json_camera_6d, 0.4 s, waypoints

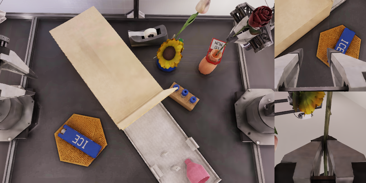R 279 -160 610, -88 41 -25, 45 88 -16, 0. L -231 -16 455, 57 25 78, -1 96 -30, 32. Camera 773, 1 -30 -95
{"right": {"position": [0.279, -0.160, 0.610], "rotation": [-0.150, 0.254, 0.955, 0.454, 0.876, -0.162], "gripper": 0.000}, "left": {"position": [-0.231, -0.016, 0.455], "rotation": [0.821, -0.158, -0.548, -0.013, 0.955, -0.295], "gripper": 0.032}}

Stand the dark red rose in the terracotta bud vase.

{"right": {"position": [0.273, -0.144, 0.645], "rotation": [-0.117, 0.207, 0.971, 0.465, 0.876, -0.131], "gripper": 0.000}, "left": {"position": [-0.231, -0.016, 0.455], "rotation": [0.822, -0.158, -0.548, -0.013, 0.955, -0.295], "gripper": 0.032}}
